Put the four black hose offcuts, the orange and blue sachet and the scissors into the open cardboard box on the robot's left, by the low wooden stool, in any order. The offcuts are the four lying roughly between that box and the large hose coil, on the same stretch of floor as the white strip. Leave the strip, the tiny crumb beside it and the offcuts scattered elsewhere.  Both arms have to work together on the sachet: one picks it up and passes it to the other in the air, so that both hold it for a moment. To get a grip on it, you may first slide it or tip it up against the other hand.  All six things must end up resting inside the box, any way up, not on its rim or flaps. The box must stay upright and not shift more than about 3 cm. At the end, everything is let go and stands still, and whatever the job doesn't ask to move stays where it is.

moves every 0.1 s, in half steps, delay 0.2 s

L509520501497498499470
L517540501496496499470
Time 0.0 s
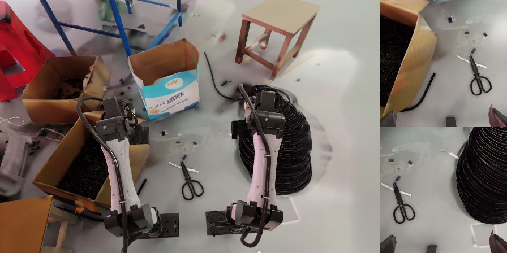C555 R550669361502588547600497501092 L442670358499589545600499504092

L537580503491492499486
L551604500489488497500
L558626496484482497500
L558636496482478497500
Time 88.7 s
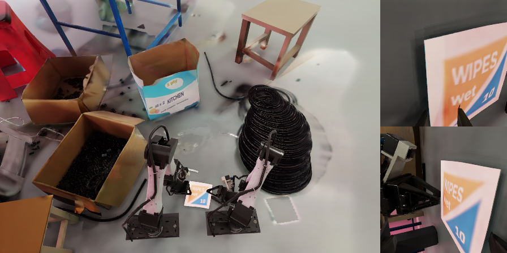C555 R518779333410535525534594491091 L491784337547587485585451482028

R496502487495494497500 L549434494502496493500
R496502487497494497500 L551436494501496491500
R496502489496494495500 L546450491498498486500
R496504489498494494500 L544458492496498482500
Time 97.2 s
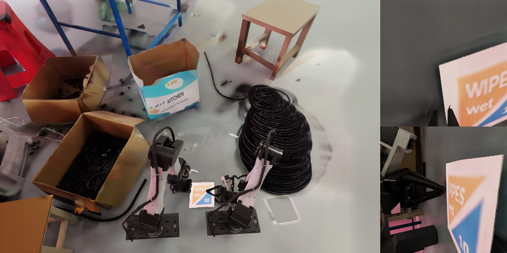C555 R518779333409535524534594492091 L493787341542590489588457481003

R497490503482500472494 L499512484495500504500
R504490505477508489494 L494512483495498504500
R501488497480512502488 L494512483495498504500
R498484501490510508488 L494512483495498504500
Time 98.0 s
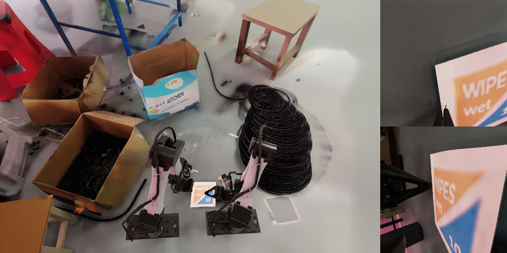C555 R518781331418555516553584489067 L495787341544589490587455480000

R495480510504506511488 L491512480494498506500
R494484508505504509488 L491512478494498506500
R497490505504502505488 L491512478494498506500
R500500500501500502488 L492512477493498504500
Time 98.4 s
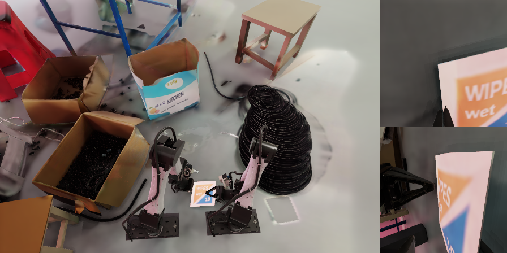C555 R517779332416551518550586488051 L495787341543589490587455479000

R502506499499498498488 L494506481492498503500
R504508499499498496488 L499498490
R504510499500498494488 L499498490
R504510499500498494488 L499498490
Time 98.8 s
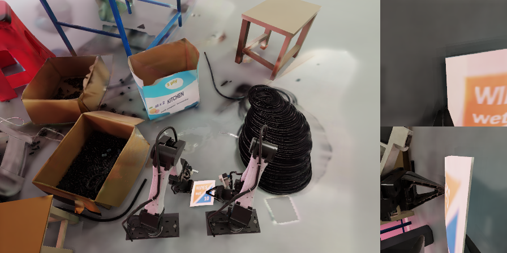C555 R516778333415548520546588488031 L494789340541591489588458480000

R504508499500498494488 L499498490
R503508497499498496488 L499498490
R501506497499498498491 L499498490
R503504501501498497493 L499498490
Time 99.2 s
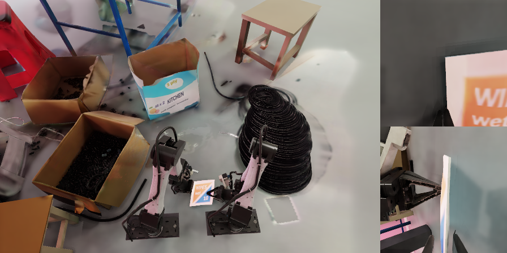C555 R517778333415549519547587488014 L494789340541591489588458480000

R503504501501500497494 L499498490
R503504501501500497494 L499498490
R502504499499500498495 L499498490
R502502499499500498504 L499498490
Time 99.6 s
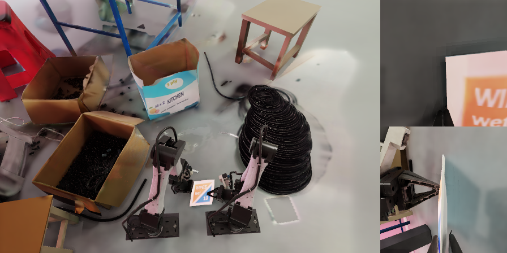C555 R517778333415549519548587488009 L494789340541591489588458480000

L499498490
L499498490
L499498490
L499498490
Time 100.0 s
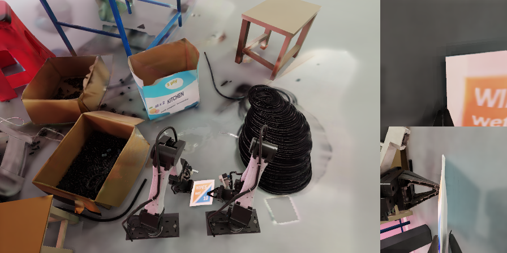C555 R517778333415549519548587488009 L494789340541591489588458480000

R508486499492508501500 L488486483494488494500
R517468501484516503500 L479474473490476489500
R523446524473530507500 L462448462486456475500
R519430546463542514500 L454422463484440465500
R510426581452552520500 L470402487486428456540
R502430602444560527500 L490396508488426451540
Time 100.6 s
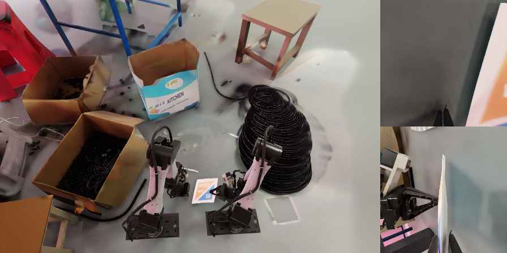C555 R521773337419553525548584477009 L486785332547588490588453501000

R492432610435564534500 L513392534488424449538
R488436603429566540500 L526390548485422448517
R486448580431558540500 L541388567482420445508
R490458573439550533500 L545388572476418445500
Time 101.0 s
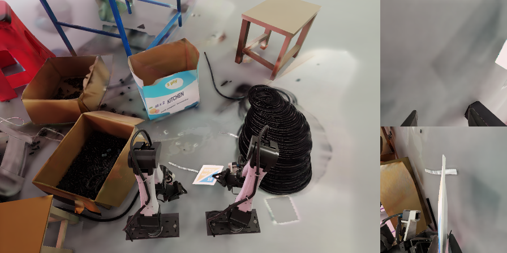C555 R523763355425555538533580449009 L484771335563577509571438535057

R495468561456538525500 L547390571469416443500
R495474550470528518500 L547392567464416442500
R495482529482516514500 L545412555460422444500
R494484519490508509500 L539434548460424448500
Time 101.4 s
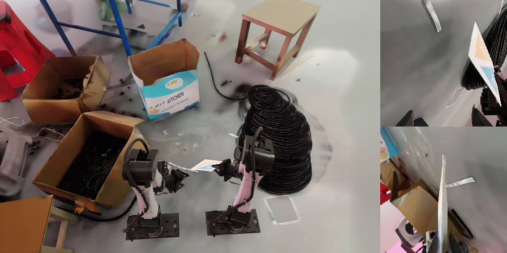C555 R523759364428557540511566426009 L489755350571561535535426558057

R492484515498502507500 L540472546463444464500
R490484514502500506500 L545502546469462476500
R489482512504498505500 L545524548479476488500
R489482510504496505500 L545526555491484492500
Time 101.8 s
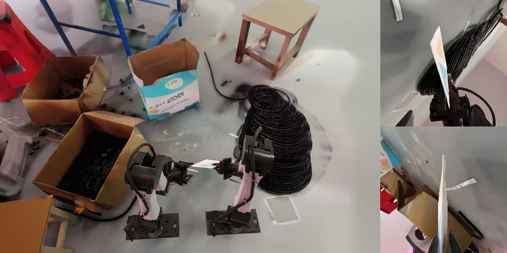C555 R523759365429558541506562422009 L498749357571553547503432574057

R490486509504496505500 L542526549496490495500
R494490506502498506500 L540526546499492496500
R494494500 L538520540501494497500
R495496497 L535516535
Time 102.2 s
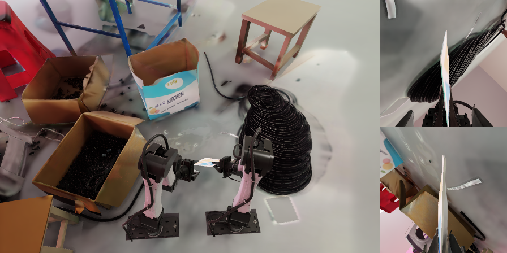C555 R523757367429556542506564423009 L505756364569554548498435576057

R495498497 L521506527
L509496520
L502490514503498497494
L504488511503500497494
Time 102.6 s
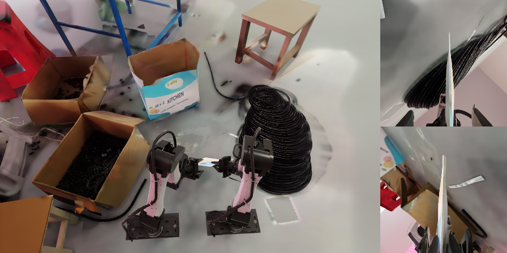C555 R522757366427555541505563423009 L509759367569555548497436577057

L504488511503500497488
L504488511503500497488
L503490509501500497488
L502492506502500499488
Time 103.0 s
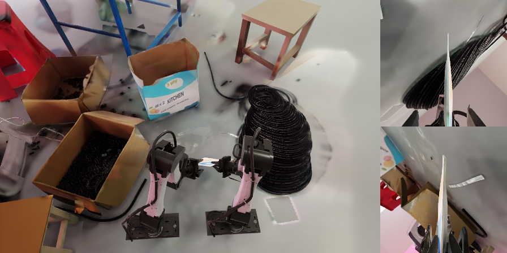C555 R522757366427555541505563423009 L509759368569554549497436576041

L501494504502500499488
L501496502502500499488
L501496502502500499488
L501496502500500500488
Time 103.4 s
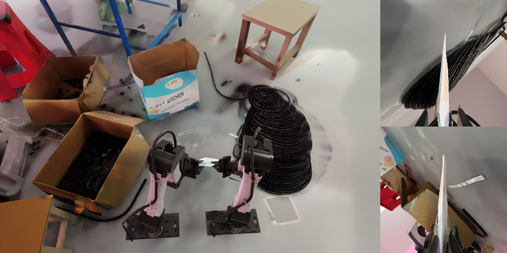C555 R522757367427555541505564423009 L510758368569554549496435576023

L501496502500500500490
L501496502502500499492
L499496498500500500494
L499496498500500500495
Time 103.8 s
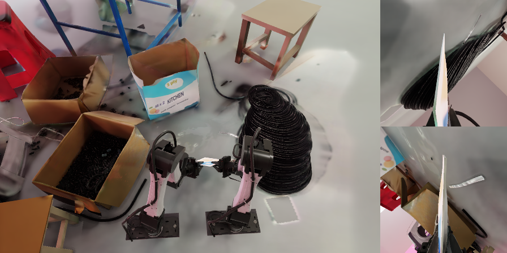C555 R522757367427555541505564423009 L510758369569554549496435576010

L499496498500500500495
L499498498500500500495
L499498498500500500504
hold
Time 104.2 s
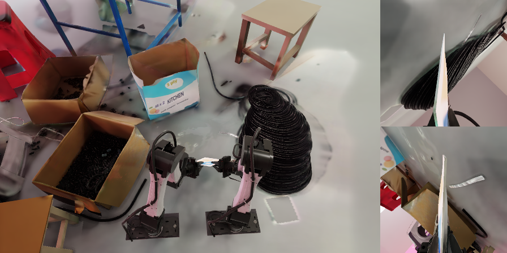C555 R522757367427555541505564423009 L510758369569554549496435576008

hold
hold
R501500497500498500540
R501502497499498498540
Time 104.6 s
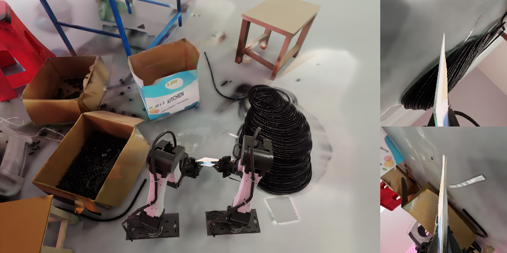C555 R522757367427555541504564423009 L510758369568554549496435576009

R501500497499500498528
R503500501502500499508 L499504496
L499504496
L499504496
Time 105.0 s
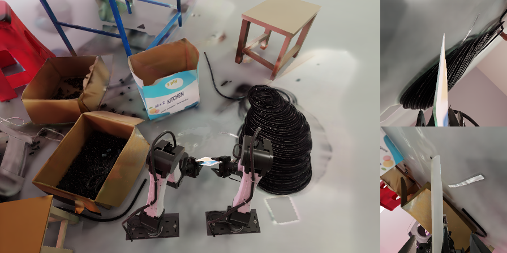C555 R522757366427555541505563423054 L510757369569553550496435576009

L499504498
hold
R521484487
R542468474
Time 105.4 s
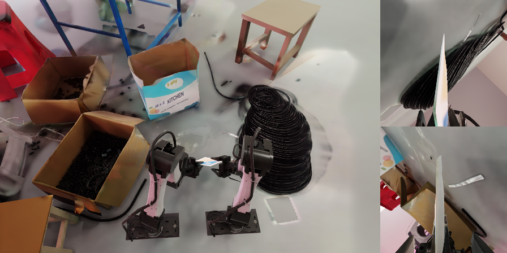C555 R522757366427555541505564423055 L510758369569553549496435576009

R580438463506500498500
R608414462517496494500
R618406480530492490500 L484488501499496503500
R616412495541488482500 L467472502497492503500
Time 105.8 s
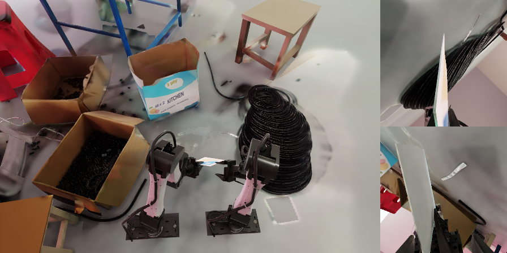C555 R531750355425556535497550413055 L510758369569553549496435576009

R591436502540486481500 L432434510496482508500
R570456502534486481500 L406402522499476511500
R544478505524488484500 L390378530504472511500
R528492508516492486500 L384372532507472515500
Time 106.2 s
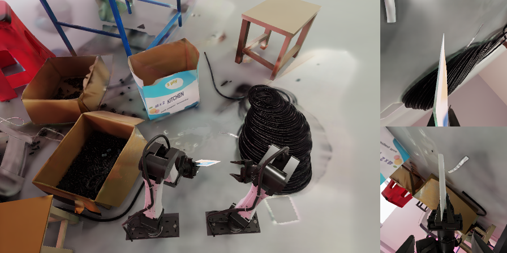C555 R545738352425553540499559419055 L500752367562562548492443582009

R515498508510494491500 L380376531506472517500
R512500504504498494500 L380368544510472518500
R513500506 L374364552513472519500
R512500504 L367370550511474520500
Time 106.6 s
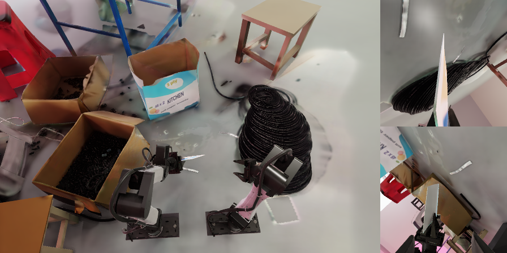C555 R547737352426553541504565424055 L480735367547570553481449584009

R512500504 L359382544507474521500
R507500502 L354390542506474523500
L349400539504474526500
L344408537502474527500
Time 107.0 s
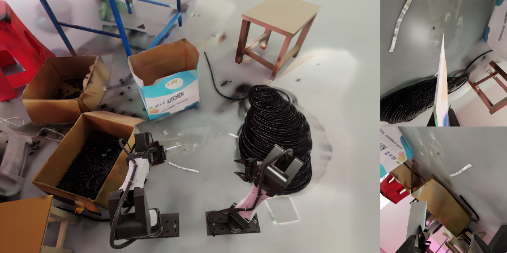C555 R549737353427554542506566425055 L461719371533575557471451582009

L336428533498472526500
L331446530494472525500
L326460528492472526500
L323466527489472525500
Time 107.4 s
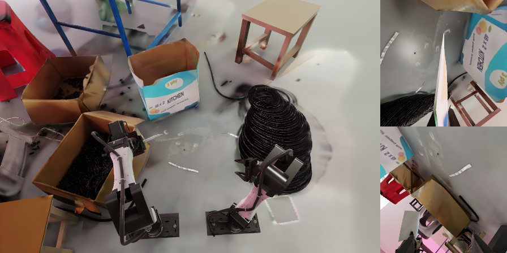C555 R549737353427554541506565425055 L432705375513579559460450576009

L322478523487470525500
L320488521487470525500
L321508519485468526500
L320522515485466526500
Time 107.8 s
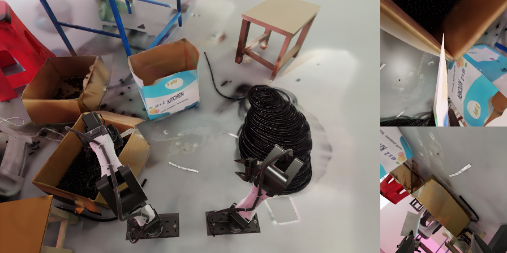C555 R549737353427554541506565425055 L405701379495583555451450571009

L327548511483462525500
L329562512482458527500
L347588508485468520500
L358606505490476514500
